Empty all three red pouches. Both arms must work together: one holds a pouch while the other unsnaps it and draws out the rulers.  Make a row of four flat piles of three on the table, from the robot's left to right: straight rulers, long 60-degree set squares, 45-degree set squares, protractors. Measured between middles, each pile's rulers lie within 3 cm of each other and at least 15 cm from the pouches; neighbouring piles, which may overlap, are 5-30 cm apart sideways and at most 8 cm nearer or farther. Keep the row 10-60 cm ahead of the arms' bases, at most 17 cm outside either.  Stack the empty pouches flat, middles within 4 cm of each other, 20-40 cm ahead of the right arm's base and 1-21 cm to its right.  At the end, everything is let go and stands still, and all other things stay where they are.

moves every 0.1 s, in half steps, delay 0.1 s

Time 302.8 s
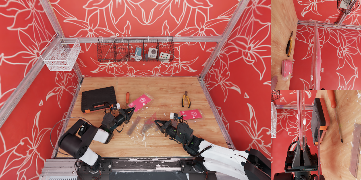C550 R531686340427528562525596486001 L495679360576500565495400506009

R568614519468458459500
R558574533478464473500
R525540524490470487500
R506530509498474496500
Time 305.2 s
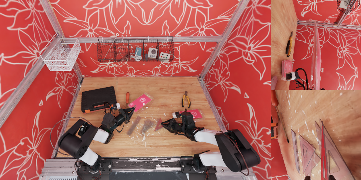C550 R544709345426554541547584473022 L495679360576500565495400506009

R499504492497496500500
R498508483496492499500
R510508477493496500500
R523508472490500500500
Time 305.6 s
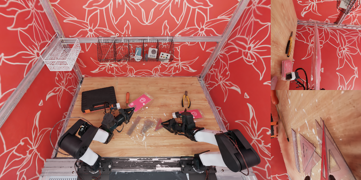C550 R544709344425554539547584474022 L495679360576500565495400506009

R544486498496522502500
R554462525505540504500
R506442532508542509500 L500504500502500504500
R457436530508540513500 L501508498502502507500
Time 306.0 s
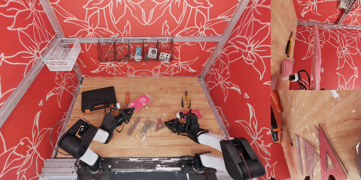C550 R550704347431551551542586471022 L495679360576500565495400506009

R423426522505536514500 L501508498511502516500
R423410530506540515500 L501510498515502524500
R441366546516544519500 L503494500524502528500
R453334552522546524500 L503482500530502530500
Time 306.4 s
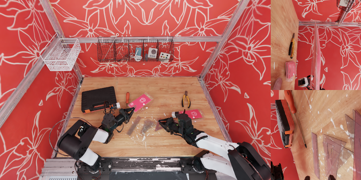C550 R536696346431547555537588471022 L495679360576501565501400500009

R466330542522542524500 L503480502529502524500
R470342530518534523500 L502488501521502518500
R481384518512526517500 L503504500510502513500
R490418513506520512500 L501508498503502510500
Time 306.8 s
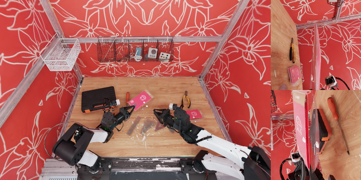C550 R526670351434530569522595480022 L496674360576498565511402485009

R501456508502514507500 L501508498
R506472505501512506500 L501506498
R508480503499508504500 L501506498
R506480502501506506500 L500506500
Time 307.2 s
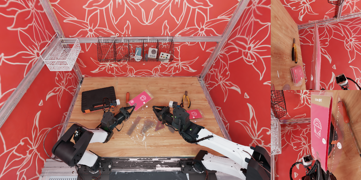C550 R525665352437527572519596480022 L496675360576500565514402483009

R503478502502506504500 L500504500
R503476502502506504500
R502478501502504504500
R502482501
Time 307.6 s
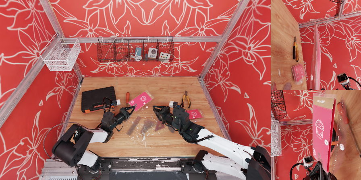C550 R526663352438527574518596480022 L496675360577501564514402484009

R503492500
hold
hold
hold
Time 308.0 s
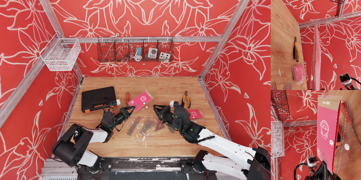C550 R526662352438526574517597480022 L496675360577501564514402484009

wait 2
R486468515516498515495 L500500500500500500507
R475438526533496530495
R467482550531498528490
R466542565523500520493
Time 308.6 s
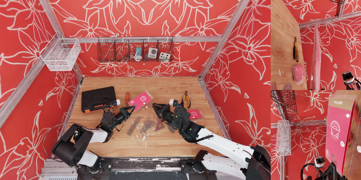C550 R523657355436513576508599489014 L496675360577501564514402484009

R476584559510502507500
R485580544504500501500
R493520522511498508500
R498488509514498511500
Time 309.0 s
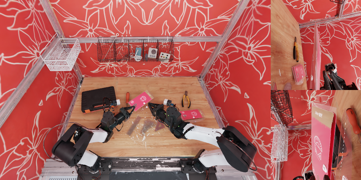C550 R519671364438515577509599488011 L496675360577501564514402484009

R499492502513498510500
R500510500509498504500
R500538500503498500500
R500556500498498496500
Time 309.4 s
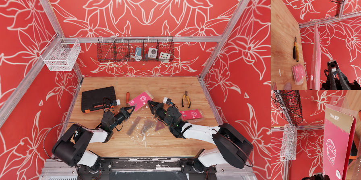C550 R519668365437506578503600494011 L496675360577501564514402484009

R499556502496498495500 L501504498500500503500
R499550502495498494500 L501508498502500507500
R501536498 L501504498507500510500
R502528497 L500500500512500514500
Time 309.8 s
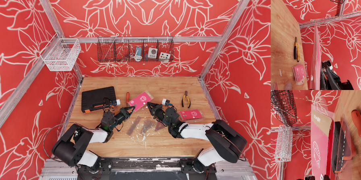C550 R518673366437510577505600492011 L496676360577501564516403483009

R502524497 L500494500515500514500
R502524497 L501490498516500512500
R504524495 L501494498513500510500
R504524495 L501498498508500509500
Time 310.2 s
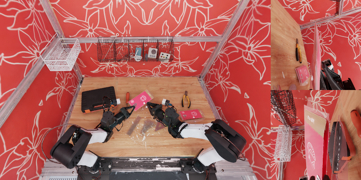C550 R518674366437509577505600492011 L496674360577501564521405475009

R504522495 L503502500507500508500
R502516497 L503500500505500506500
R503506500 L503500500505500506500
L503500500505500506500
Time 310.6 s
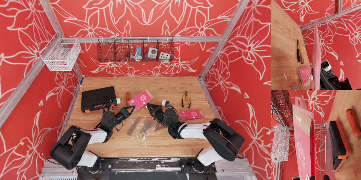C550 R518676366437511577506599491011 L496673360577501564524407473009

L501500498505500506500
L502500497506500505500
L504500498506500505500
L504502498505500506500
